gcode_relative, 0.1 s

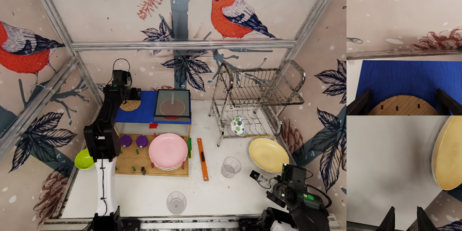R 140 -378 66, 37 -28 -89, 70 -55 46, 27. L 635 306 175, 68 -3 -73, -4 -100 0, 89. Camera -48 61 797, 64 0 -77, -1 -100 -1

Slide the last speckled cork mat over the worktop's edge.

T1 G91 G1 X0.0 Y0.0 Z0.0 A0.0 B0.0 C0.0 S28.4
T2 G91 G1 X0.0 Y0.0 Z0.0 A0.0 B0.0 C0.0 S84.5
